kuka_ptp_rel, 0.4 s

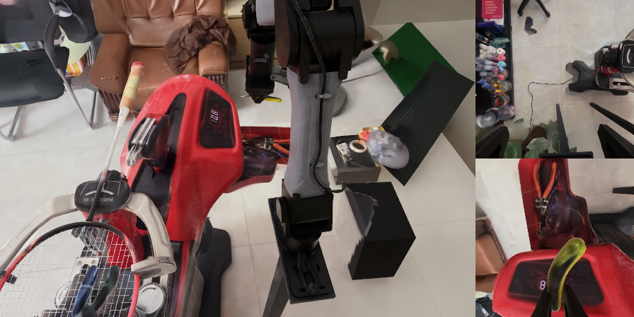R joints -87 110 78 -49 2 103, 17 -618 986, -2 -16 -99, 18 97 -16, 13. L joints 12 77 98 -85 7 12, 272 270 1240, 44 -2 -90, -3 -100 1, 92. Camera 148 -2 1508, -8 -62 -78, -99 12 0

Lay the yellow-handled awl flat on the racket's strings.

R: PTP_REL {A1 14.78, A2 -5.53, A3 6.48, A4 -10.88, A5 0.03, A6 -0.47}
R: GRIP(0.0)
